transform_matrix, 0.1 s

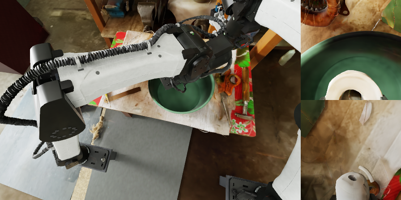R 459 -131 430, 28 3 -96, 44 -89 9, 31. L 326 27 441, 45 26 -86, 61 -79 7, 52. Camera 56 -1 877, 34 17 -92, 20 -97 -10
right matrix: 0.855 0.439 0.275 0.459 0.448 -0.893 0.034 -0.131 0.261 0.094 -0.961 0.430; gripper: 0.031
left matrix: 0.658 0.606 0.446 0.326 0.551 -0.792 0.262 0.027 0.513 0.073 -0.856 0.441; gripper: 0.052

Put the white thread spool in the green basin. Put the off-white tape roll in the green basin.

right matrix: 0.818 0.472 0.328 0.459 0.489 -0.871 0.033 -0.137 0.302 0.133 -0.944 0.465; gripper: 0.000
left matrix: 0.658 0.615 0.434 0.326 0.536 -0.788 0.305 0.027 0.529 0.032 -0.848 0.404; gripper: 0.011
